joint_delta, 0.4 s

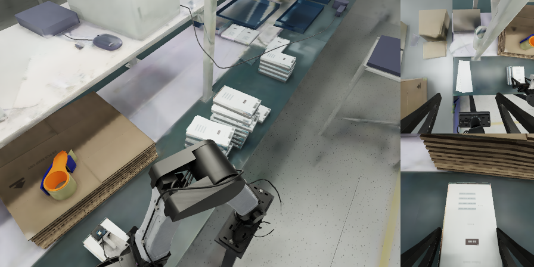R joints 64 115 47 0 39 56, 252 -41 74, 69 -1 -72, 0 -100 1, 93. L joints 13 76 98 -83 7 12, 275 357 422, 50 -2 -87, -2 -100 1, 94. Camera -44 -4 834, 35 -53 -77, -82 -57 1

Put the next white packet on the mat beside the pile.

R500438474504491497501 L500500500500500500501
